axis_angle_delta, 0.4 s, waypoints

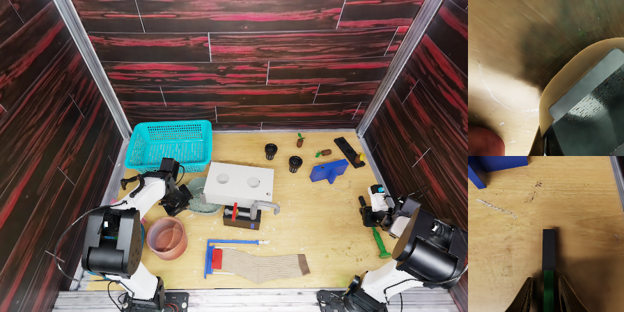R 308 -450 14, 69 3 -73, 3 -100 -1, 26. L 311 236 54, 16 -23 -96, 55 -79 28, 5. Camera -117 52 882, 63 0 -78, -1 -100 -1

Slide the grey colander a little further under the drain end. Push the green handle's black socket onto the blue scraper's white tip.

right position: 0.2 -0.4 0.0; rotation: -0.61 0.39 -0.70 1.1; gripper: 2.2
left rotation: -0.15 0.23 0.96 0.2; gripper: 0.0
